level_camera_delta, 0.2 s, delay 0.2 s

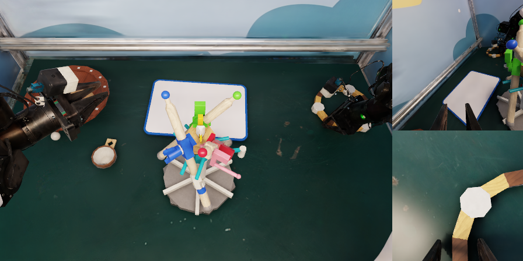R 401 684 482, -33 87 38, 74 0 67, 41. L -185 423 363, 74 8 67, 62 31 -72, 24. Camera 703, 1 84 54, 100 -1 0

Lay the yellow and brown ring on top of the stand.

R500502500500500500501 L500500500500500500499
